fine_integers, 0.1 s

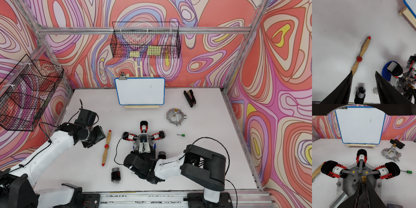R 259 -5 107, 95 4 -31, 4 -100 0, 9. L 271 233 125, 36 -10 -93, 45 -85 27, 47. Camera -124 -58 881, 64 0 -77, -1 -100 0
25883,-477,10715,-25222,-577,-18334,949,27093,23260,12491,28101,7527,4873,4749

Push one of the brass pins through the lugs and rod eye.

25897,-502,10559,-25251,-624,-18339,2449,26273,22027,12149,28804,5638,4639,1564
